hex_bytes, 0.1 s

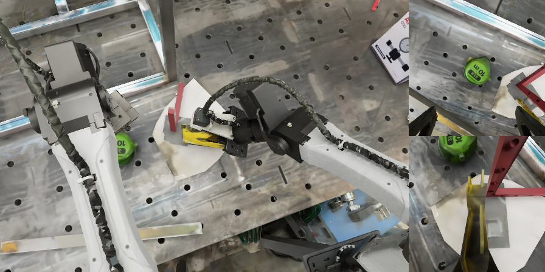R 59 683 196, -62 78 9, 15 0 99, 14. L -167 578 175, -17 97 18, 73 0 69, 93. Camera 743, 6 96 28, 100 -6 0

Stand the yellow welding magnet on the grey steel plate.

80D81C827800800800FFF800800800800800800000
